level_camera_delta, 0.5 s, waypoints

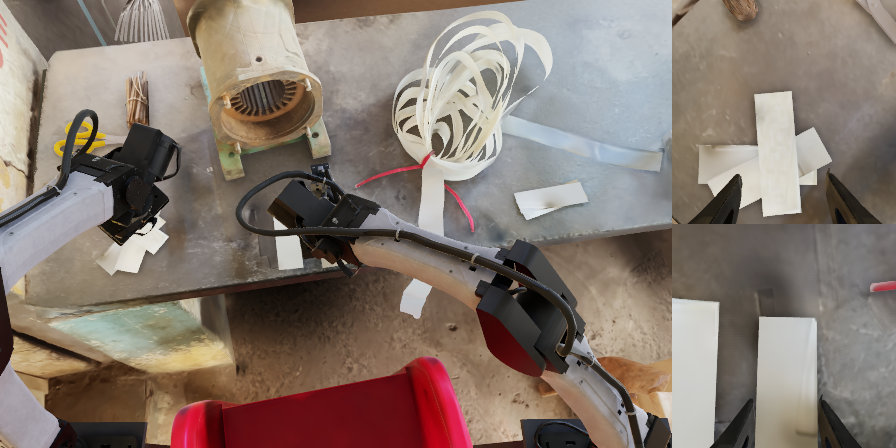R -9 844 366, -3 89 46, 99 -5 17, 42. L -346 801 380, -37 88 29, 61 -1 79, 59. Camera 866, 0 91 41, 100 0 0

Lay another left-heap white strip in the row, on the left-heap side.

R488488512505501506493 L495511495497500502501
